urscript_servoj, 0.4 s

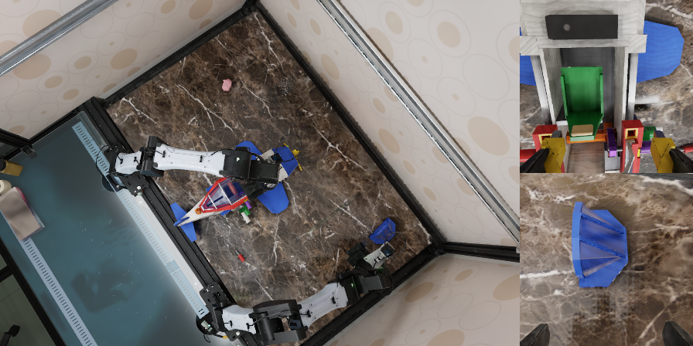R joints -19 121 83 -12 -16 -22, 519 -441 77, 67 7 -74, 12 -99 1, 80. L joints -44 131 134 -87 3 -39, 330 -15 167, 3 -9 -100, -9 -99 9, 82. Camera 262 -157 1346, 9 12 -99, 81 -59 0
servoj([-0.3305, 2.1091, 1.4456, -0.2047, -0.2857, -0.3799]) # right
rq_move(32) # right
servoj([-0.7620, 2.2899, 2.3410, -1.5247, 0.0440, -0.6755]) # left
rq_move(27) # left

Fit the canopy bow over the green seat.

servoj([-0.3333, 2.1695, 1.4607, -0.1254, -0.3236, -0.3811]) # right
rq_move(31) # right
servoj([-0.7611, 2.2900, 2.3222, -1.5660, 0.0046, -0.6805]) # left
rq_move(141) # left
